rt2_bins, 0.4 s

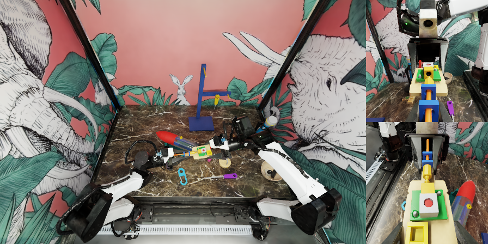R 214 -62 273, -4 88 -48, 97 15 21, 56. L 197 42 267, 13 -98 17, -96 -17 -21, 20. Camera -106 52 886, 62 0 -78, 0 -100 0

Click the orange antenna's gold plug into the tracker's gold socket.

0 128 128 128 128 128 128 215 128 128 128 128 127 128 156
